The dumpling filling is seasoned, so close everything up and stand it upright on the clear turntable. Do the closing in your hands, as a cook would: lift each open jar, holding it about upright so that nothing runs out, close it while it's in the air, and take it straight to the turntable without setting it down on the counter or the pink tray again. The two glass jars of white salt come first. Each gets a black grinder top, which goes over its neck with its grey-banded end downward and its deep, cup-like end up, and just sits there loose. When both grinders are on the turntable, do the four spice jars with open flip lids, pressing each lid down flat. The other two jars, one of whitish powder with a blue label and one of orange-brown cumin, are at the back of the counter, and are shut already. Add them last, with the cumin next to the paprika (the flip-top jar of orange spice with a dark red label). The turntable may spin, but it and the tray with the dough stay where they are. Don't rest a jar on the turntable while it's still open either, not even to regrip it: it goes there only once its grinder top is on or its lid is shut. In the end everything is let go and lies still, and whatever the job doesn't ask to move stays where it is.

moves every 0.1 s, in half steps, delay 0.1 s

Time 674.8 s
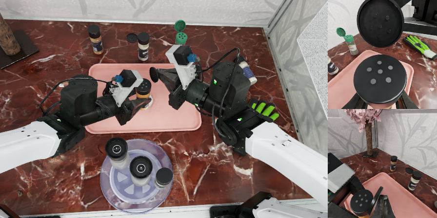C563 R503623335423522559561499579000 L499643330581528551553500415037

R469510485 L500496504
R473522485
R473530487
R475538487500502500500
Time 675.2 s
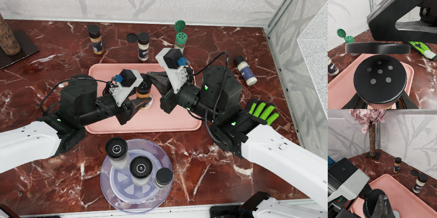C563 R498622331422522559560498580000 L499642330581528551553500415037

R480558491
R490570494496500498500
R494554500
R494544498492500496500 L500494500
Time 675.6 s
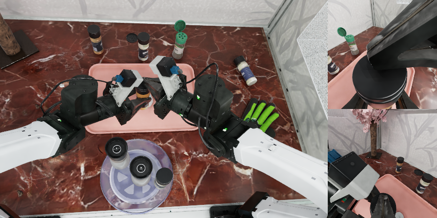C563 R495626330422520560560498580000 L499643330581529552554500416037

R509516486490498494500 L500490500502498498490
R525492475488498491500 L498492502
R527488473490498492500 L498492502
R519482481494498496500 L472498503496482504490
